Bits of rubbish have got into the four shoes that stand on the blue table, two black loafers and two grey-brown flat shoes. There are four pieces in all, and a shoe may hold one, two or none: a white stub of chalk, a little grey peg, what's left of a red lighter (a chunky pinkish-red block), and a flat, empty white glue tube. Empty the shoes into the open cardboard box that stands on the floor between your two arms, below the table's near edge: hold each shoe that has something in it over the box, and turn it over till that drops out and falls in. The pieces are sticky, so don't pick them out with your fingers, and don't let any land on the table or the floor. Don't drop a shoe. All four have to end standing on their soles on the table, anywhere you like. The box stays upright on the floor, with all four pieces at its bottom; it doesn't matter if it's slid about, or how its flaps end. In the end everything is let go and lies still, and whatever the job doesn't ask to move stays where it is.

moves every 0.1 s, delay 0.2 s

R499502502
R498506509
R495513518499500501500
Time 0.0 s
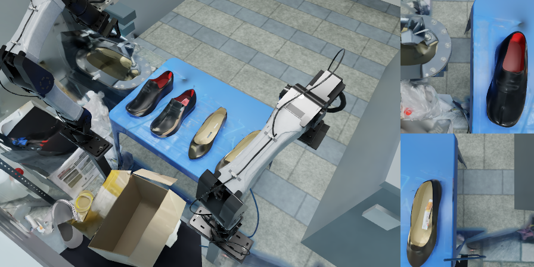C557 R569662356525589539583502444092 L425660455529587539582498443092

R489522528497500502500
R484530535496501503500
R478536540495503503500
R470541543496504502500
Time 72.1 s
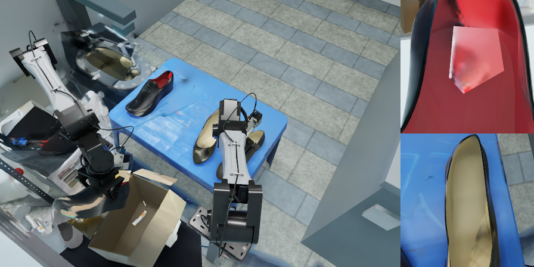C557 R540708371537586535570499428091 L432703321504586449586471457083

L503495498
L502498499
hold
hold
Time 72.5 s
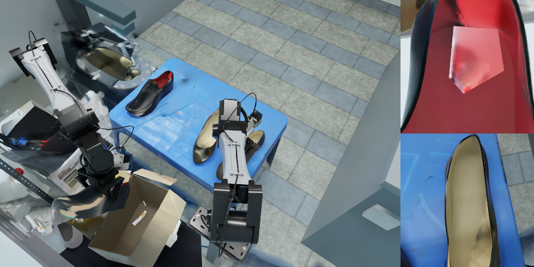C557 R540708371537586535570499428091 L433702320504585448585470458083

hold
L500500499498501494490
L499501497496501488490
L497506498495501483490
L494518505498499482490
L497525508499497481490
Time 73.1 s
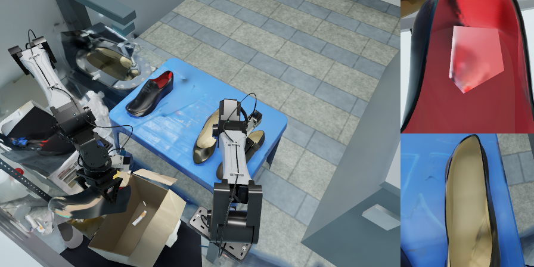C557 R540708371537586535570499428091 L434697315513577438579454460083

L500526509498495480490
L503523509497492480490
L505523510496490480490
L507522511495488481490
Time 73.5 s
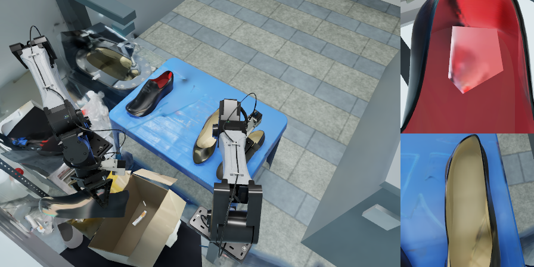C557 R540708371537586535570499428091 L431698313528564428567433466083

L509522513494487482490
L509520514493485483490
L510519515492484484490
L510513517491482486490
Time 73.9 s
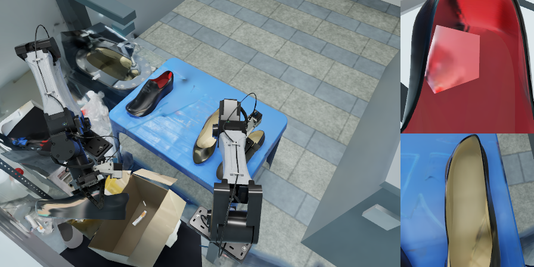C557 R540708371537586535570499428091 L430698311545540420551415486083

L511511519491481488490
L511505520490480491490
L512500521490480493490
L513493521488480495490
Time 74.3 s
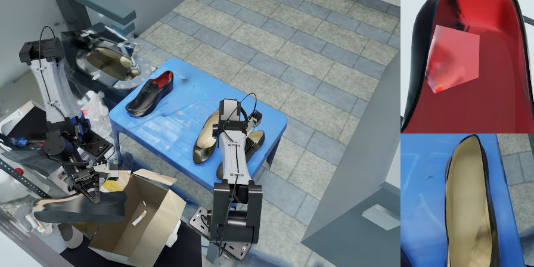C557 R540708371537586535570499428091 L430692311557514419539409511083

L513489521487480496490
L512490521487481498490
L512493521487481500490
L511495521487482502490
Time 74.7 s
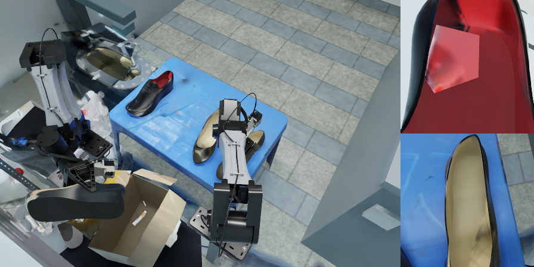C557 R540708371537586535570499428091 L431681312566493425531412536083

L511496520487483503490
L510490520486485504490
L509483518485487504490
L508470517482489504490
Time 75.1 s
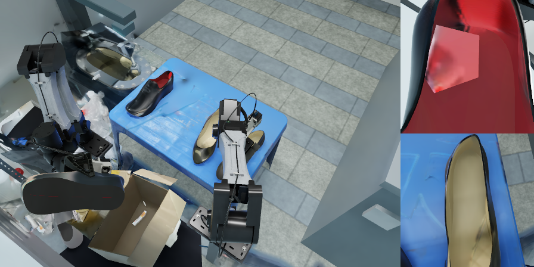C557 R540708371537586535570499428091 L433672317575477438525423559083

L507459515480490504490
L505451515479492504490
L504444518477494503490
L503439519476496502490
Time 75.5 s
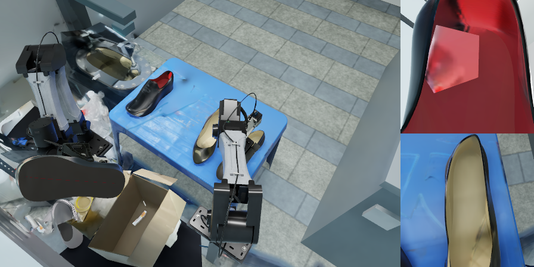C557 R540708371537586535570499428091 L435658320580466451521440577083

L502439517477497501490
L500441515479499499490
L499444512480500498490
L499466507488500498490
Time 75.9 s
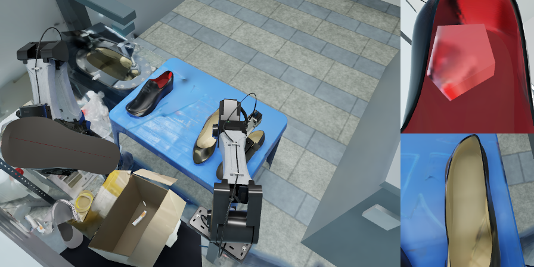C557 R540708371537586535570499428091 L435635327582453466518465592083

L499487501496500499490
L500503495
L500506494504500500490
L500506494504500499490
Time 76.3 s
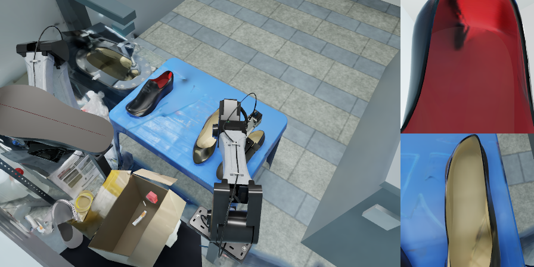C557 R540708371537586535570499428091 L435624330581448473518478596083

L500506494504500499490
L500506494503501499490
L500506494503501499490
L499506494503501499490
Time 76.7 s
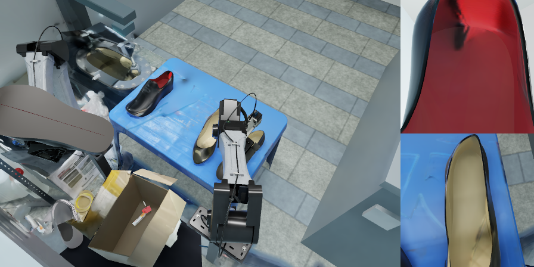C557 R540708371537586535570499428091 L435625330581448473518477596083

L499505494503501499490
L499504495
L499503497
L499503498
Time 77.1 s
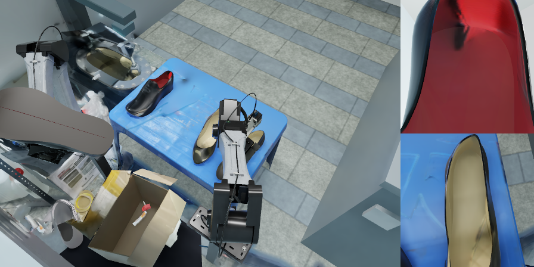C557 R540708371537586535570499428091 L435625329581449472518475595083

L500503499
L500503499
hold
hold
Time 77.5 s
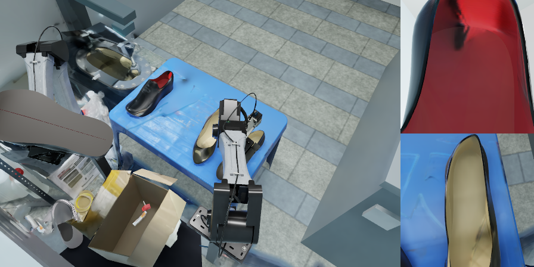C557 R540708371537586535570499428091 L435626328580448471518474595083

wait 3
L505505503505497500490
L511510505511494500490
L516514509516491500490
L519512516516489499490
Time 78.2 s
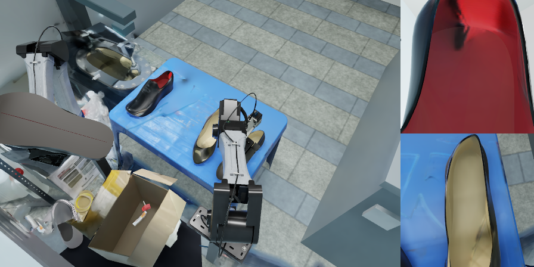C557 R540708371537586535570499428091 L436629327581451468517467593083

L520510519516488499490
L520511519517488499490
L520512518518488499490
L521513519518487500490
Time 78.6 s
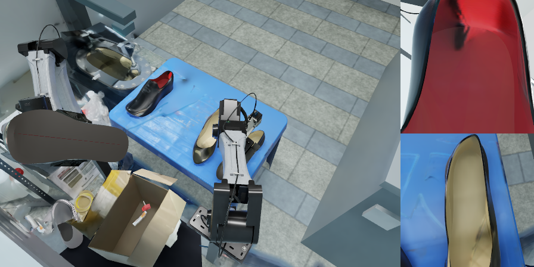C557 R540708371537586535570499428091 L443636329585459466507445584083

L521513520518487500490
L521514521518487500490
L521514522518487501490
L521513523518487501490
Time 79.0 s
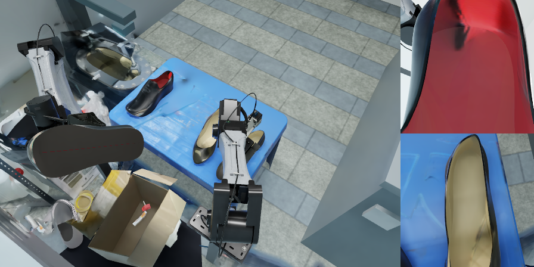C557 R540708371537586535570499428091 L450644333589469467499426567083

L521513524517487501490
L521513526517486502490
L521514526518486502490
L521514528518486502490
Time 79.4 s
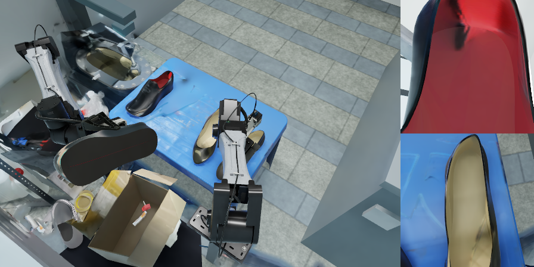C557 R540708371537586535570499428091 L457652337594480471495411546083

L521513530518486503490
L521514531518486504490
L520512532517486503490
L520510533517486503490
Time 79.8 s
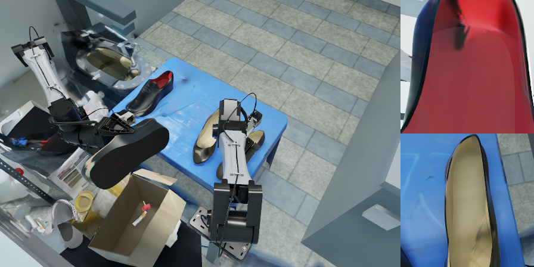C557 R540708371537586535570499428091 L464662343597493478498402521083

L520512534518486504490
L520514535519486505490
L520513536519486506490
L520513536519486506490
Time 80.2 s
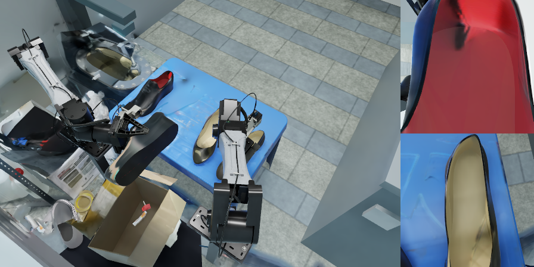C557 R540708371537586535570499428091 L471670352599505487505400498083

L519510537519486506490
L519506538518486506490
L518504540518486507490
L519499541518487506490
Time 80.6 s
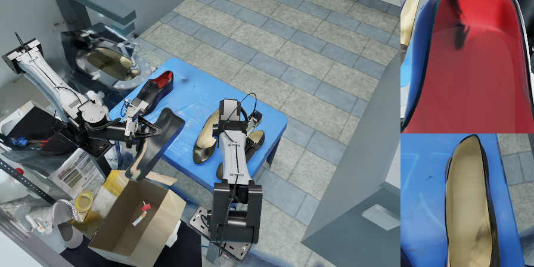C557 R540708371537586535570499428091 L476682361598521498520405475083

L519493542517487506490
L519491542517488506490
L518492543517488507490
L517493544518489507490
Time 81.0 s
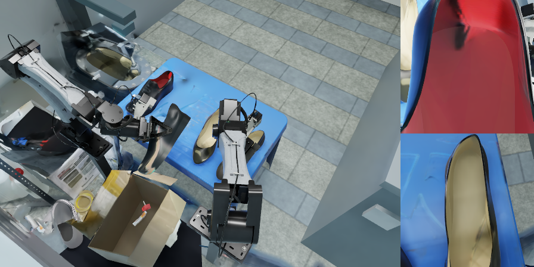C557 R540708371537586535570499428091 L480693375591538513540419457083

L516493545518490509490
L515492546518490510490
L513484534513492504490
L513483534513493504490
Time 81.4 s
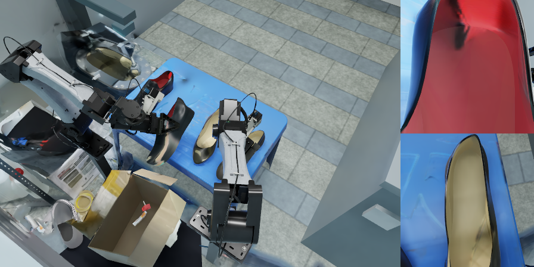C557 R540708371537586535570499428091 L483700387582552525557436448083

L513486539514493507490
L513491548516492512490
L511493550516493514490
L511492550515495514490
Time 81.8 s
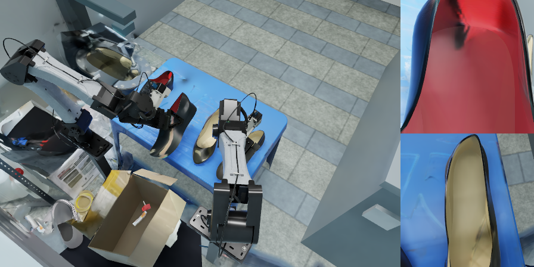C557 R540708371537586535570499428091 L484704395573561532566450444083

L511491550515496515490
L510492549514498516490
L509493549513500517490
L507498547511502518490
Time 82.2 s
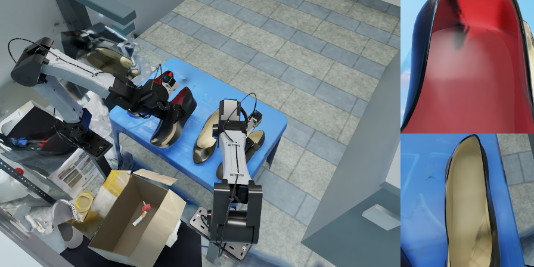C557 R540708371537586535570499428091 L484710408556574538576473441082

L506502545510504518490
L505510536509504514490
L505514527508504509490
L504513520507503505490
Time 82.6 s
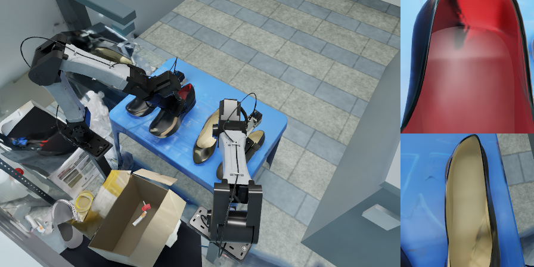C557 R540708371537586535570499428091 L483718419539584537577493437082

L503511519507501504490
L498507518508499504490
L496509517508498503490
L496508516508498502490
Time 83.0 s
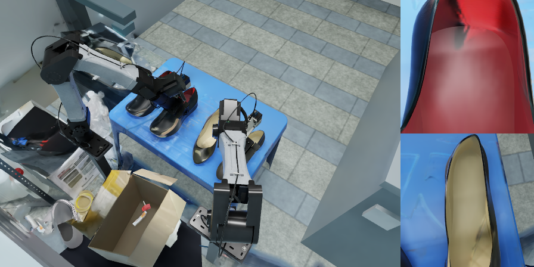C557 R540708371537586535570499428091 L485723420537586535574495433082

L495508516508497502490
L494508516507496503490
L494506516507496502490
L495505516508496502490
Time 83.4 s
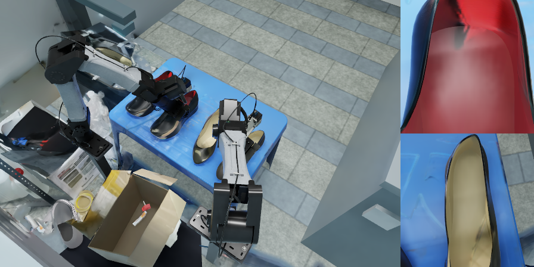C557 R540708371537586535570499428091 L485727420538586535573495432082

L494505516508496502490
L494505516508496502490
L494505516508496502490
L494504516508496503490
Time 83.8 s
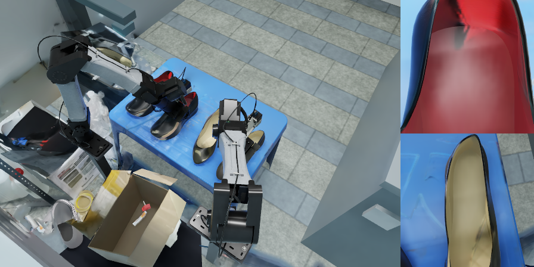C557 R540708371537586535570499428091 L486728420539585535573495432082

L493504516507496503490
L494503516507496503490
L493503516507495503490
L493503516507495503490
L493503516507495503490
L493502515507495503490
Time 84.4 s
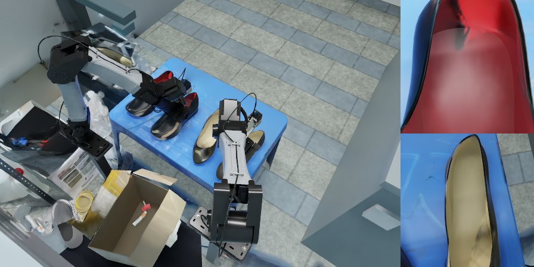C557 R540708371537586535570499428091 L486729420539585535573494432082

L493502515507496503490
L493503515507496503514
L493503515507496503510
L493503514507496503508
L491502509505497504500
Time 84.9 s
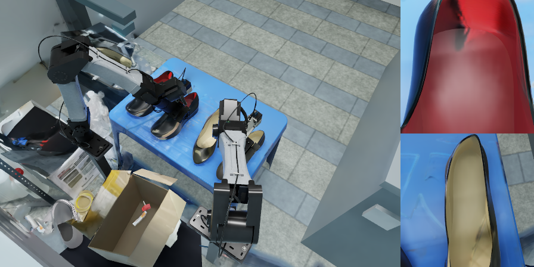C557 R540708371537586535570499428091 L486729422539584537574495432091

L492502508504497504500
L492502506504497503500
L494498505502498503500
L494494503501499503500
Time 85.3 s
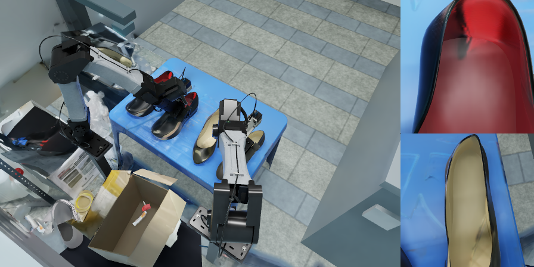C557 R540708371537586535570499428091 L486728424538583541575498434091

L497484501
L499474501
L502462499
L509449498499501495500
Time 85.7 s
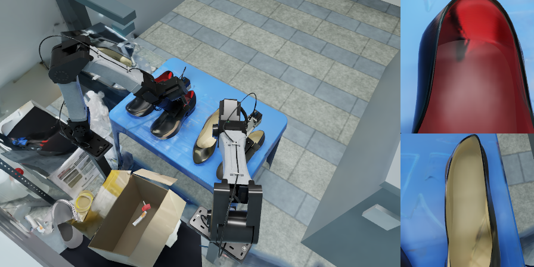C557 R540708371537586535570499428091 L482727425530586542576506435091

L515435496499502492500
L518426494498502489500
L518427491497502488500
L516432489496502488500
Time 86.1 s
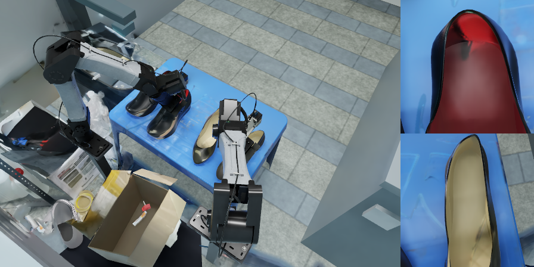C557 R540708371537586535570499428091 L479717426524587543576510436091

L515450489496502489500
L516465489496502489500
L514476489496502490500
L513478489496502490500
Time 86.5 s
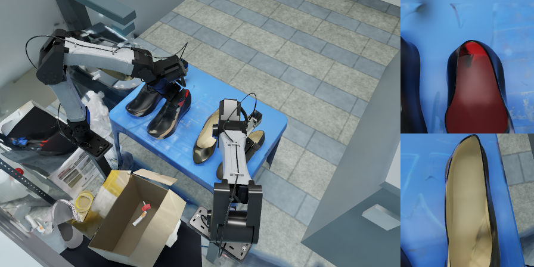C557 R540708371537586535570499428091 L480705426526586543576509436091

L514478489496502490500
L514478489496502490500
L512481489496502491500
L508488491497502494500
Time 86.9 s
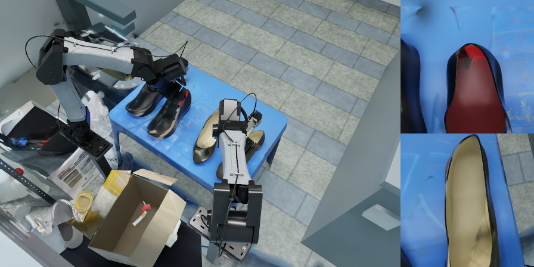C557 R540708371537586535570499428091 L481703426528586543577507436091

L505495492497502497500
L503500495
L502500498
hold
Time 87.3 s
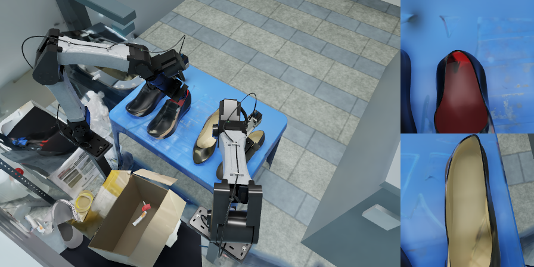C557 R540708371537586535570499428091 L483700424533585540576501435091

hold
hold
hold
hold
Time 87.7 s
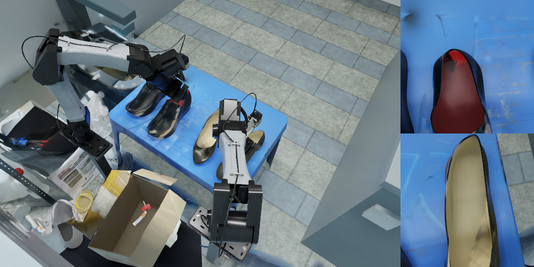C557 R540708371537586535570499428091 L483700423534586539576500435091

hold
hold
hold
hold
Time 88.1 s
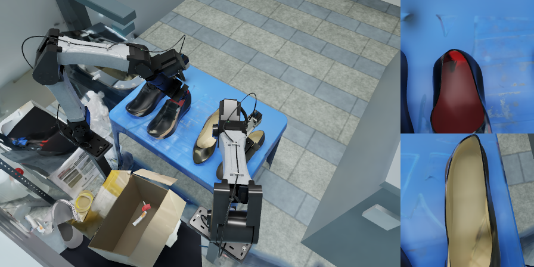C557 R540708371537586535570499428091 L483700423534585539576500435091

hold
hold
hold
hold
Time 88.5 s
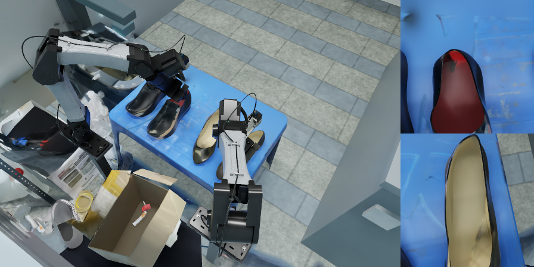C557 R540708371537586535570499428091 L483700423534585539576500435091

hold
hold
hold
hold
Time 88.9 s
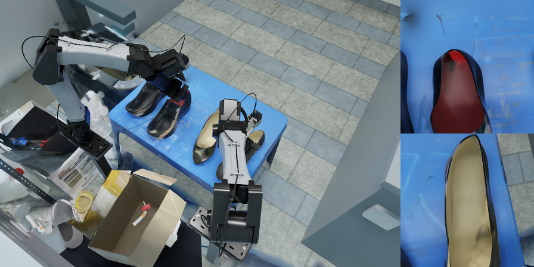C557 R540708371537586535570499428091 L483700423534585539576500435091

done
